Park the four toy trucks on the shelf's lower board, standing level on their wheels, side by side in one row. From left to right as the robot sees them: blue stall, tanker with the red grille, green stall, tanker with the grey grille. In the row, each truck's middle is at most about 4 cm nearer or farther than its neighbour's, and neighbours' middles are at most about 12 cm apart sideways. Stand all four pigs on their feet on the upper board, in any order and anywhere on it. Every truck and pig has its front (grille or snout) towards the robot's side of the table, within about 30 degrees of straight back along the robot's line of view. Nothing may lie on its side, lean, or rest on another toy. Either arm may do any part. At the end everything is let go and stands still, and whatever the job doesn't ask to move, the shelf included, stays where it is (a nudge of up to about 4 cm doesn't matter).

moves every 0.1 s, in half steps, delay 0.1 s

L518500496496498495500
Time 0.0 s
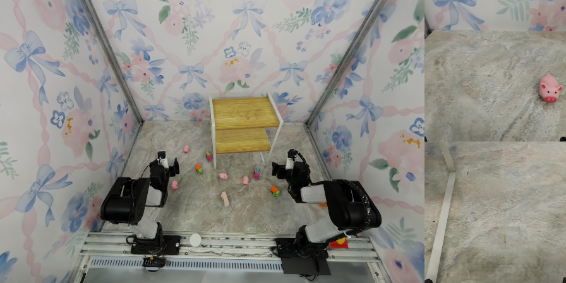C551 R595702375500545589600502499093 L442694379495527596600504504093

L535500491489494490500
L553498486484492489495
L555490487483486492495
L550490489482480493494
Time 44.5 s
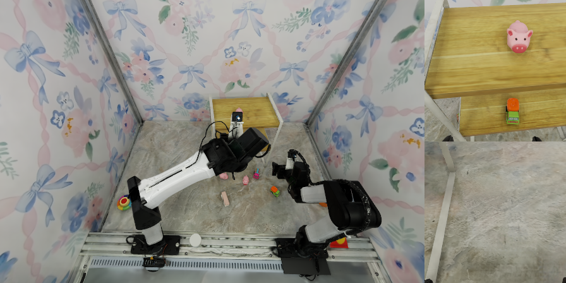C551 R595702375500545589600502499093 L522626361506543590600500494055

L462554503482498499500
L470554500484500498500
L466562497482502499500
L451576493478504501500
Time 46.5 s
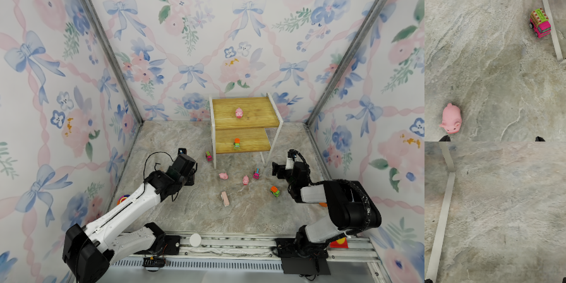C551 R595702375500545589600502499093 L471677349505576564600500493059

L460568485494510501500
L461568486494510501505
L465564485494510501505
L480544494496510500500
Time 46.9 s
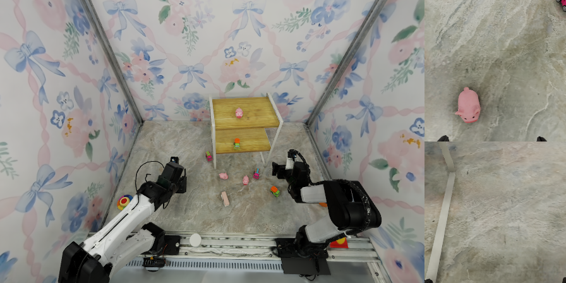C551 R595702375500545589600502499093 L460689344504579561600500493062

L485538496497510499500
L488536497497510499500
L485536496497508499500
L488532497497508499500
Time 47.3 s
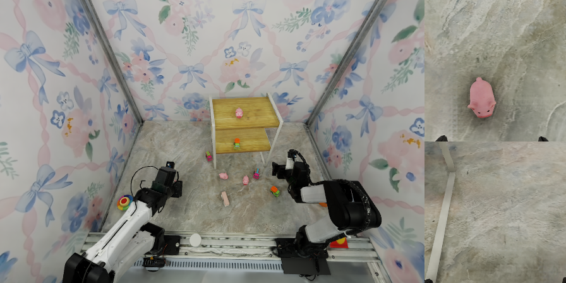C551 R595702375500545589600502499093 L455695343505580560600500492064

L492528497497508499500
L495524498497508499500
L497522499497508499500
L500516500497506499500
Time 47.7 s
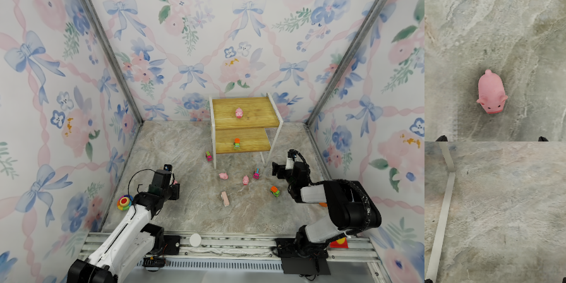C551 R595702375500545589600502499093 L452698342505580560600500492064

L500516500497506499500
L499518498
L495522498
L497518499
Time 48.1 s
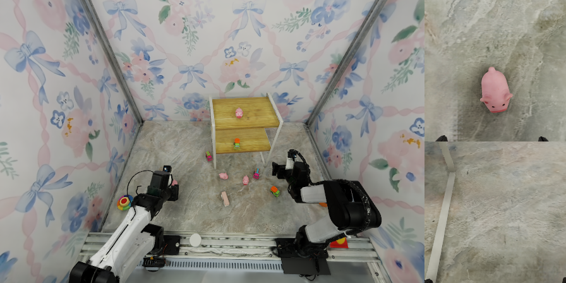C551 R595702375500545589600502499093 L451700341505580560600501491064

L503512501
L505508502
L507508501
L505508502
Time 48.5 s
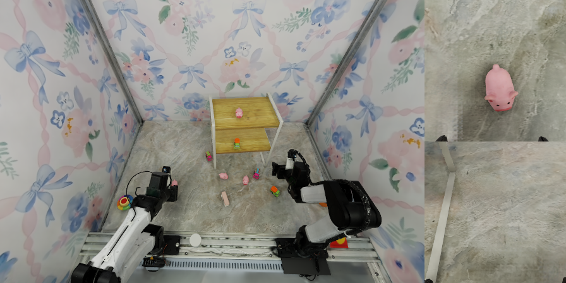C551 R595702375500545589600502499093 L450701341505580560600501491064

L505510502
L504508500
L503506501
L502504499
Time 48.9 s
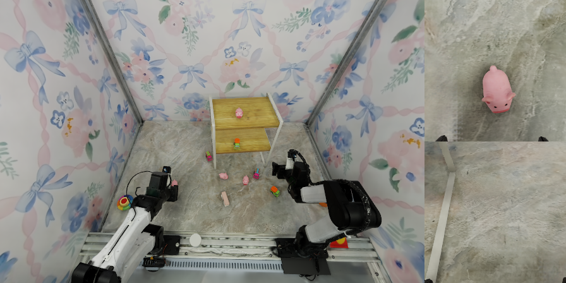C551 R595702375500545589600502499093 L450701341506580560599500489064

hold
hold
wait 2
L501504506506498499500
L501508513513498499500
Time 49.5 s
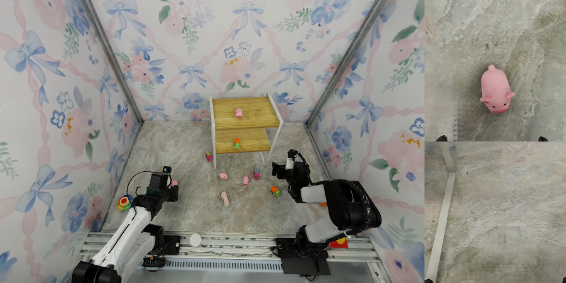C551 R595702375500545589600502499093 L451702341507580560599500489064

L503510516516498497500
L505504522519498498500
L508498527523498497500
L507496530523496498500
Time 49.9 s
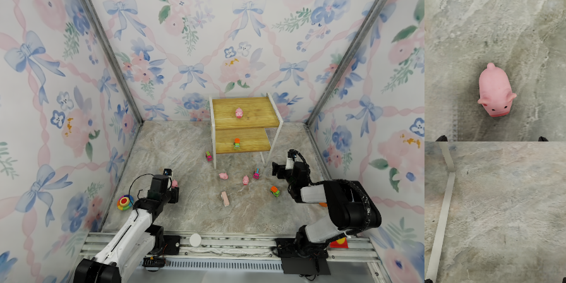C551 R595702375500545589600502499093 L451706341507578562599500489064

L504498529521496497500
L502498530521494497500
L501498528519494498500
L500500526517494499500
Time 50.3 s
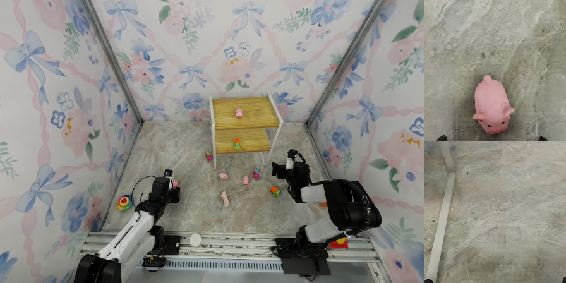C551 R595702375500545589600502499093 L452708344508573568599500489064

L501500528516496497500
L501500528516496497500
L500500526514496498500
L502500525514498498500
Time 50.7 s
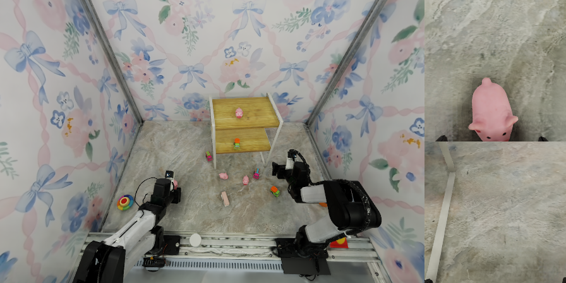C551 R595702375500545589600502499093 L452712346508571570599500489064

L502492523513496499500
L503492521510496498500
L501494522510496498500
L499498518508496499500
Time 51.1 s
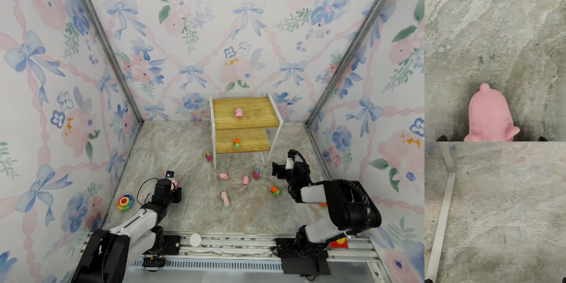C551 R595702375500545589600502499093 L452714348508569571599500489064

L500504515508496499500
L500502515508498499500
L500496515508498499495
L499494512506498499495
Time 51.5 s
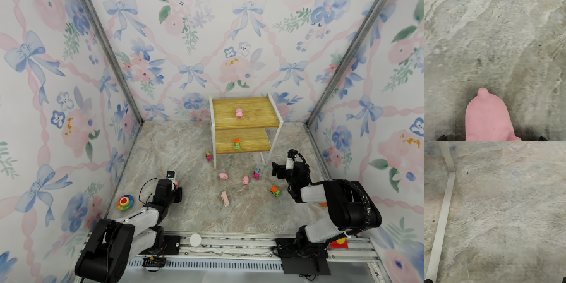C551 R595702375500545589600502499093 L452716349508569572599500489064

L498494505504496500491
L498494505504496498491
L498494505502498499491
L498494505502498499491
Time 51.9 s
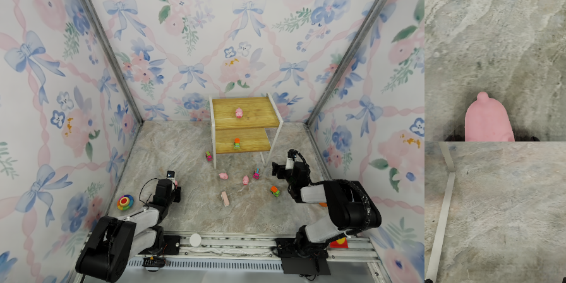C551 R595702375500545589600502499093 L453716349508568573599500489053

L498494505502498499491
L498496505502498499491
L498496505502498499491
L500496504502498499491
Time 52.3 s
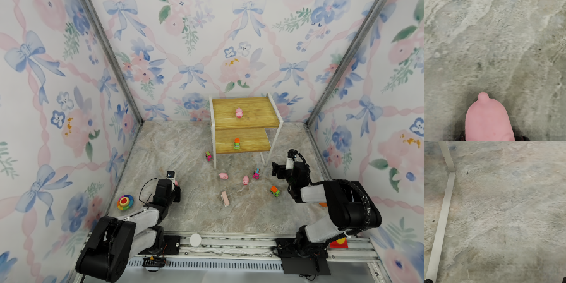C551 R595702375500545589600502499093 L452715350508568573599500489038

L499496503502498499491
L499498503500498500491
L501498502501500502491
L501498502501500502491
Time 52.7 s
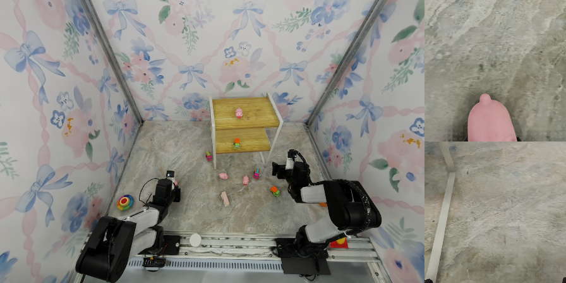C551 R595702375500545589600502499093 L452715350507567574600499490028

L501498502500500500495
L501498502500500500495
L503498501500500500495
L503498501500502500506
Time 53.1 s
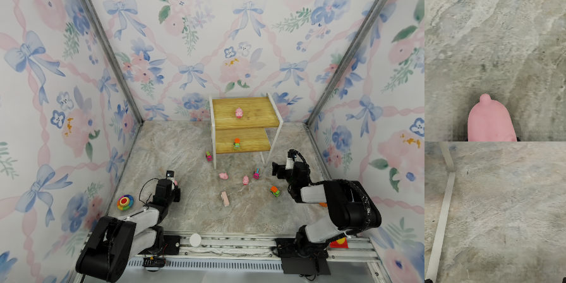C551 R595702375500545589600502499093 L452715350507567574600500491027

hold
hold
L503498501
L503498501
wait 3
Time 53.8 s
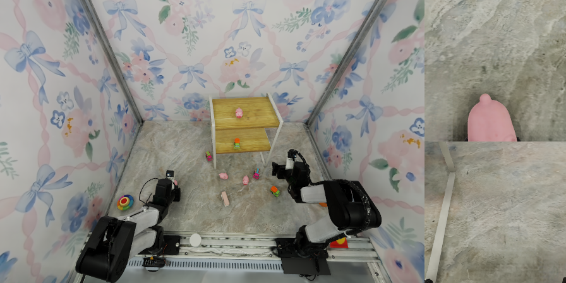C551 R595702375500545589600502499093 L452715350507567574600500491027

hold
L501484497
L501466497
L503448497
L504450489495502502500
L520452485485512505500
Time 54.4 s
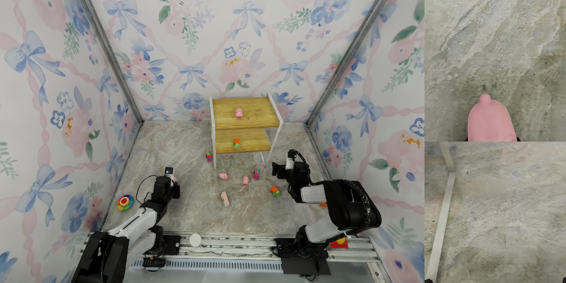C551 R595702375500545589600502499093 L453706352508563577600499491027

L535452485476522506500
L553450492473532508500
L564454496471540508500
L570464495470542511500
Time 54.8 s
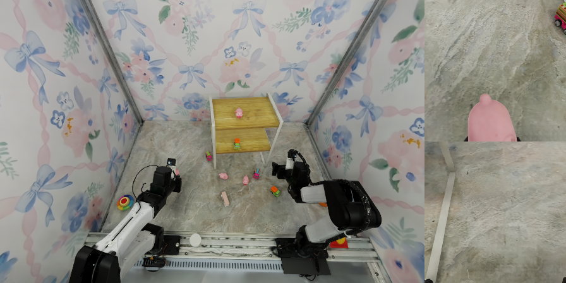C551 R595702375500545589600502499093 L459693354515566574598500480027

L571468497470542511500
L575454496474538509500
L575440498478534510500
L574428494482526508500
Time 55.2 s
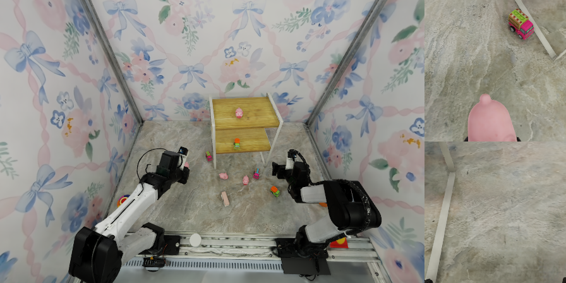C551 R595702375500545589600502499093 L471682358526574562592500461027

L568424492484520507500
L560424487485512506500
L553424487485504506500
L546426486487498506500
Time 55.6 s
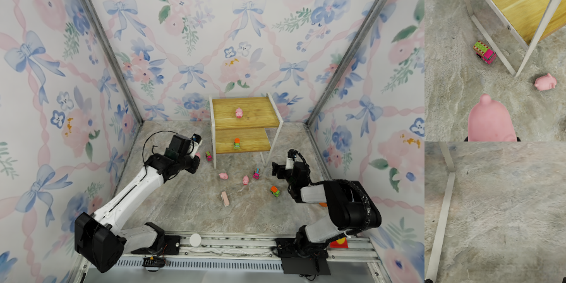C551 R595702375500545589600502499093 L485664359534575557585500448027

L540428491487492506500
L534432492490488507500
L533434494492486506500
L530440498493484505500
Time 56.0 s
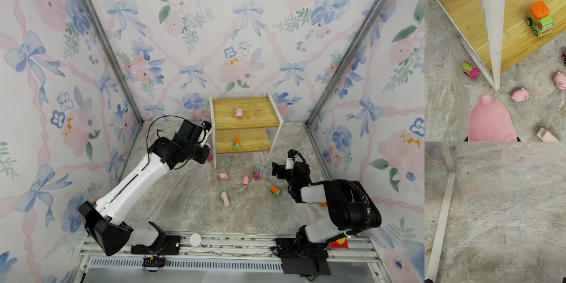C551 R595702375500545589600502499093 L496647359536575556585499447027

L529442501495482504500
L527446508497480503500
L528448509499478503500
L528452514503474501500
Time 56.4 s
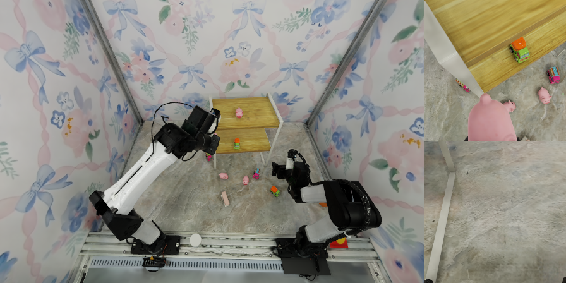C551 R595702375500545589600502499093 L504633360536573559586498450027

L527454517505472502500
L524462520507470501500
L519466524509468500500
L513478525512466501500
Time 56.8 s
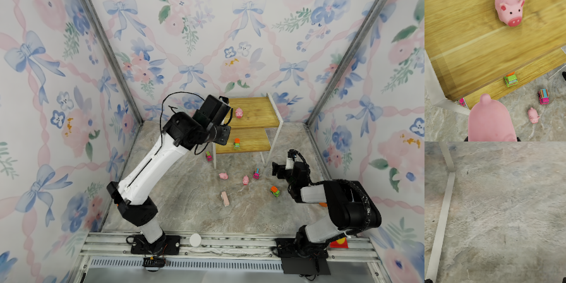C551 R595702375500545589600502499093 L511623362534569564590497456027

L511482526512466501500
L507490525512468501500
L503494527512470501500
L495504519507478506500
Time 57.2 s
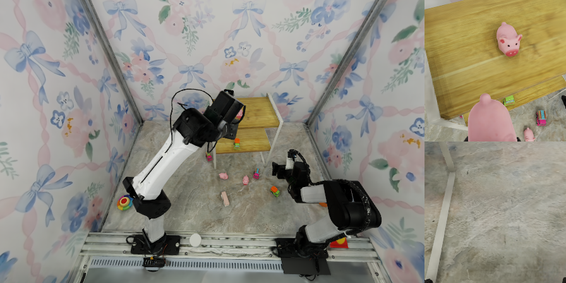C551 R595702375500545589600502499093 L516616365527562573595497468027

L493508514504484505500
L491510510502488505500
L492512508501490506500
L494514507500492504500
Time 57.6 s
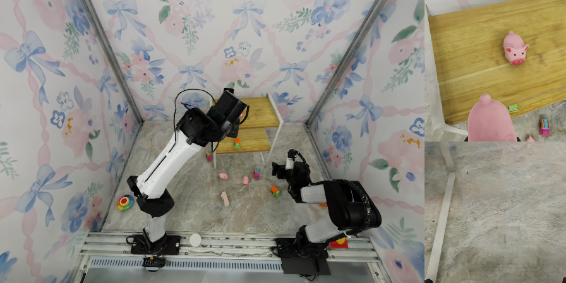C551 R595702375500545589600502499093 L516615367523560576596497473027

L496514506500492504500
L500514504500494504500
L502514504
L502512504
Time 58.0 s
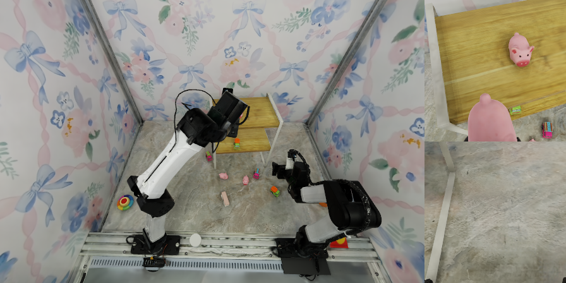C551 R595702375500545589600502499093 L515616367521560578597498475027

L502510504
L501506502
hold
hold
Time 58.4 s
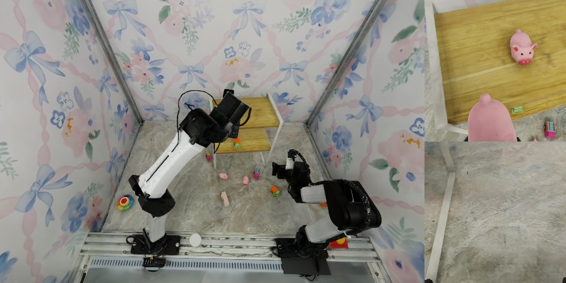C551 R595702375500545589600502499093 L515617367519560577597500476027

hold
hold
L505508515
L508518534
L514528553
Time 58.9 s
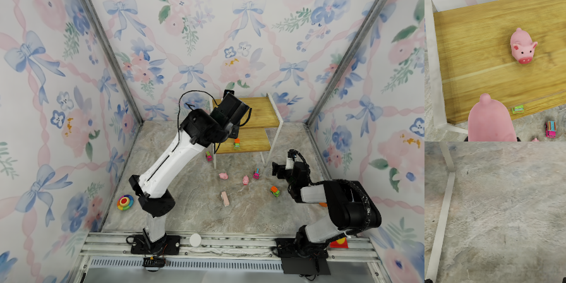C551 R595702375500545589600502499093 L516618368519561577597500476027

L517526564
L521518554503504497500
L526516543502506495500
L526514534504508494500
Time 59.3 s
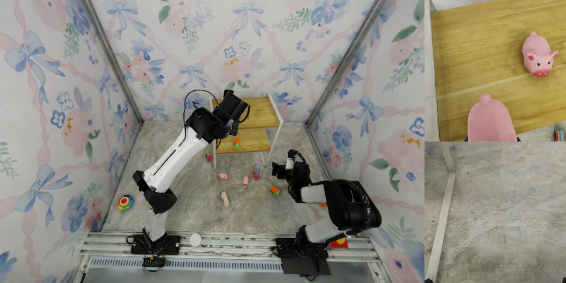C551 R595702375500545589600502499093 L515623375515562577598502479027

L521514532504506494500
L518506525504506494500
L514496518505506491500
L515498515503506492500
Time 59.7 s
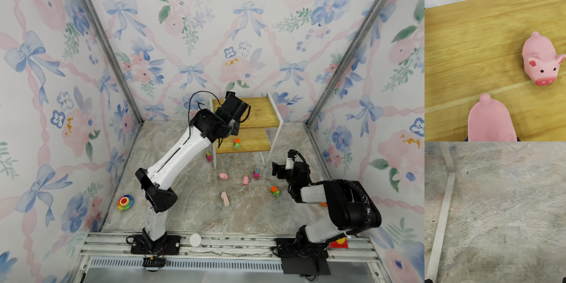C551 R595702375500545589600502499093 L518628380516562577598502478027

L513504514502506495500
L510498513504506494500
L508502514504506494500
L507500512504504494500
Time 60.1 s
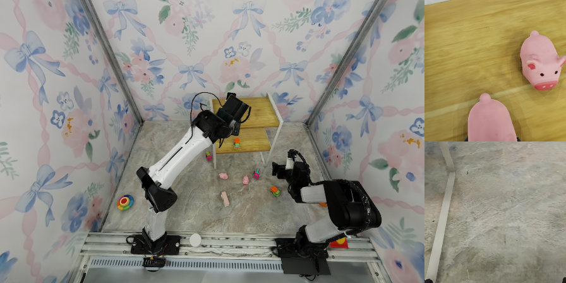C551 R595702375500545589600502499093 L519631381516563576597502478027

L505492507503504492500
L501492502502504495500
L499492498500506496500
L498492496500506496500
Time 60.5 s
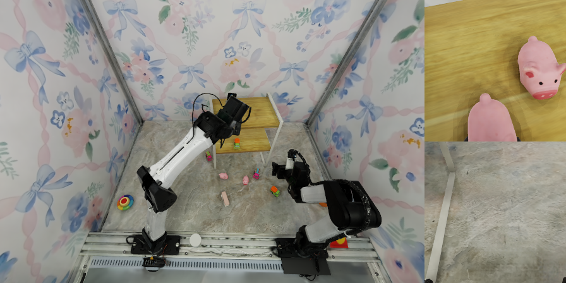C551 R595702375500545589600502499093 L520632383517561578598501478027

L498492496
L497492497
L498492496
L498492496
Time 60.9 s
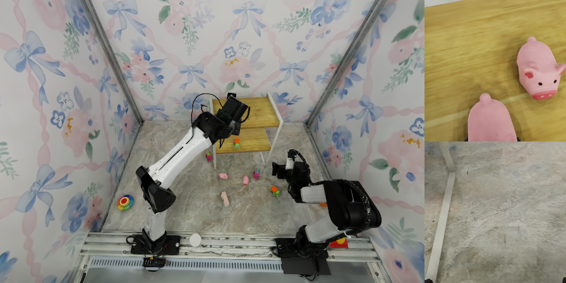C551 R595702375500545589600502499093 L520632383519561577597500476027

L498492496
L498494496
L498494496
L497494499
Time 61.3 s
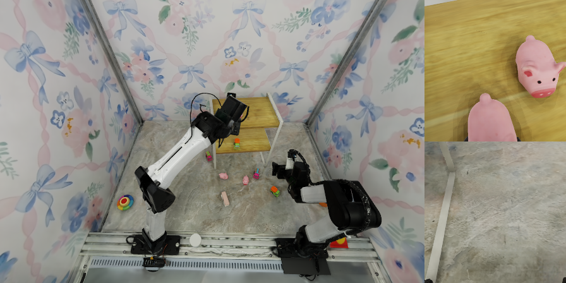C551 R595702375500545589600502499093 L520632383520561577597499475027

L500494500
L498494501
L498494501
L498494501
L500494500
L500494500
L500496500
L500496500
L500496500
L500496500
hold
L498496501
L500496500
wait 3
L501498502500498500528
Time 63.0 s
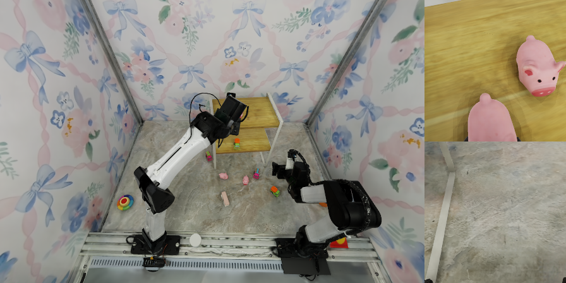C551 R595702375500545589600502499093 L519631383520561577597499475027

L501498502500498500528
L501498502500500500517
L501506502
L500510500
